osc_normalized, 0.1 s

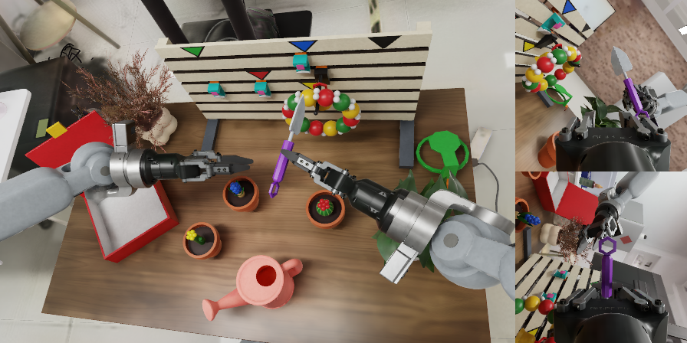R 418 -60 299, 48 88 3, -25 11 96, 16. L 424 29 251, 8 -99 -11, -62 -14 77, 37. Camera 162 -186 857, 36 28 -89, 11 -96 -26

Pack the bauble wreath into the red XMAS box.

[-0.007, -0.087, -0.001, 0.031, 0.080, -0.067, 1.00, 0.033, -0.032, -0.022, 0.069, -0.052, 0.061, 0.24]
